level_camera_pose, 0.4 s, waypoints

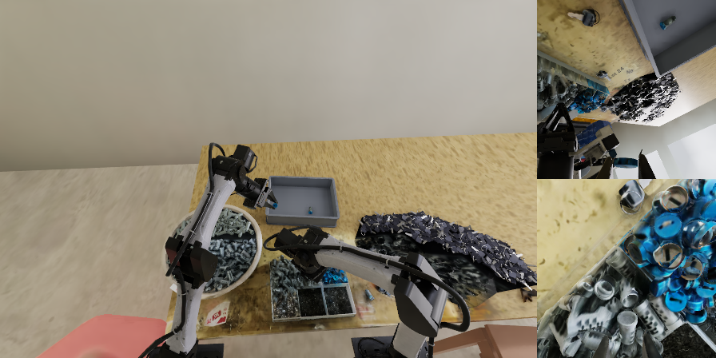R 121 808 305, 16 97 18, 76 0 -65, 21. L -1 656 466, 66 76 1, 41 -37 84, 16. Camera 896, -2 75 66, 100 2 0
R530702326516597518576500435021 L500664366566576501541463584016

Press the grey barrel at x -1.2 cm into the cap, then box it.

R531706327517597518576499435020 L500664366566576501541463584012
